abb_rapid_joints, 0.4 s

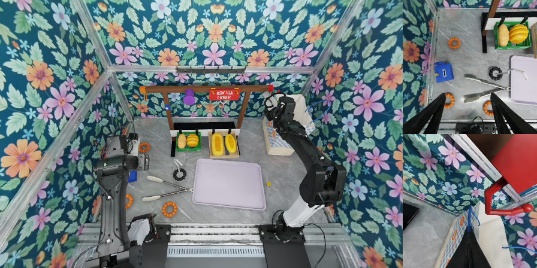R joints 3 98 87 -6 11 -36, 540 -304 325, 95 -13 -30, 8 -79 61, 2. L joints 14 57 70 -68 10 10, 239 339 256, 56 0 -83, 0 -100 0, 74. Camera -127 72 901, 63 -1 -78, 0 -100 1
T_ROB_R: MoveAbsJ [3.0,97.6,87.4,-6.4,10.8,-35.8], vmax, fine, tool0;
T_ROB_R: g_MoveTo 1.7;
T_ROB_L: MoveAbsJ [13.6,56.6,70.2,-67.5,9.8,10.1], vmax, fine, tool0;
T_ROB_L: g_MoveTo 73.7;

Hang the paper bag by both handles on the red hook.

T_ROB_R: MoveAbsJ [-4.7,97.1,94.3,-15.3,0.1,-20.1], vmax, fine, tool0;
T_ROB_R: g_MoveTo 0.0;
